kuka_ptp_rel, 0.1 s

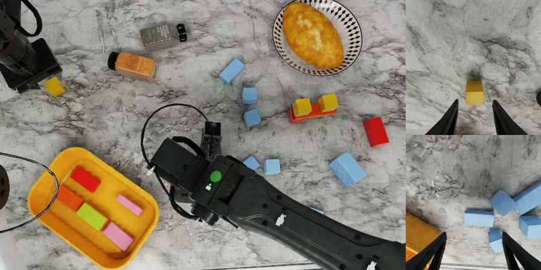R joints 54 105 78 -53 4 63, 228 -6 66, 15 8 -98, -14 -98 -11, 79. L joints 3 137 124 -73 1 -26, 480 322 52, 6 -1 -100, 47 -88 4, 49. Camera 152 -3 749, 25 -1 -97, -6 -100 0

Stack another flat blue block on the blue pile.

R: PTP_REL {A1 0.12, A2 0.41, A3 0.02, A4 0.17, A5 0.05, A6 0.06}
R: GRIP(79.0)
L: GRIP(48.7)
